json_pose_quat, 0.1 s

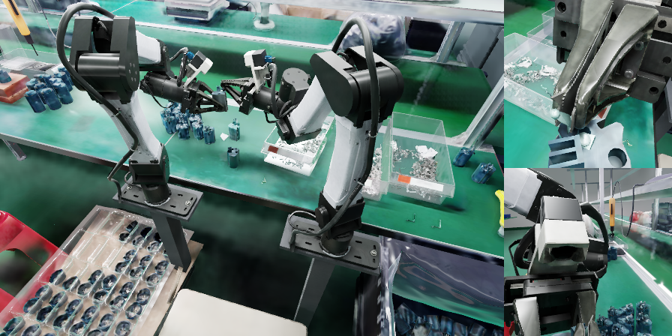R 234 114 241, 8 98 17, 100 -7 -5, 1. L 218 131 190, 22 -93 -28, -96 -26 14, 31. Camera -394 -160 616, 67 22 -71, 31 -95 0
{"right": {"position": [0.234, 0.114, 0.241], "rotation": [0.533, -0.483, -0.425, -0.550], "gripper": 0.001}, "left": {"position": [0.218, 0.131, 0.190], "rotation": [0.405, 0.661, -0.453, 0.441], "gripper": 0.031}}

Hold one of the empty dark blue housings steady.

{"right": {"position": [0.233, 0.112, 0.228], "rotation": [0.537, -0.504, -0.425, -0.527], "gripper": 0.000}, "left": {"position": [0.220, 0.131, 0.193], "rotation": [0.408, 0.656, -0.449, 0.449], "gripper": 0.000}}
